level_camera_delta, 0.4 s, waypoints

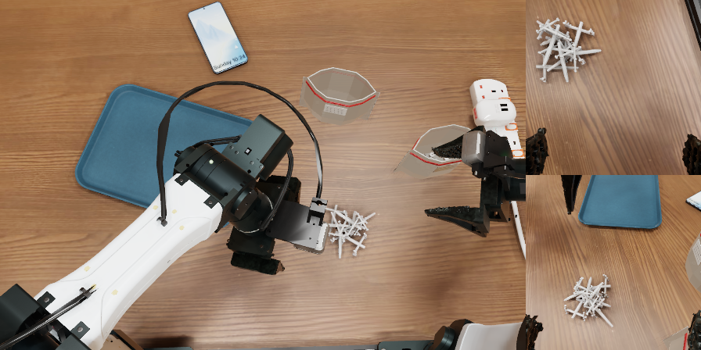R 255 691 226, -82 54 19, 23 1 97, 85. L 34 750 158, 44 89 -15, -28 -2 -96, 86. Camera 900, 0 95 32, 100 0 0

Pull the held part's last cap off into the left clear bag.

R500501496500500499501 L500500500500500500499
